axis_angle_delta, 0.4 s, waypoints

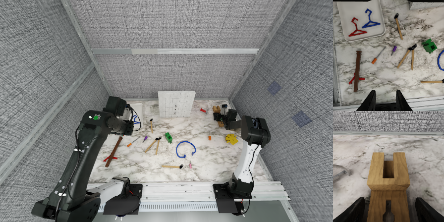R 563 -397 13, 87 3 -49, 3 -100 0, 74. L 245 265 283, 40 -4 -91, -10 -100 0, 31. Camera -57 67 796, 64 0 -77, 0 -100 0

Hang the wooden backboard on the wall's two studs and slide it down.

right position: 0.1 0.0 0.0; rotation: -0.68 -0.47 0.55 0.3; gripper: 7.0
left position: -0.1 0.1 0.0; rotation: 0.97 -0.13 0.22 0.4; gripper: 3.0
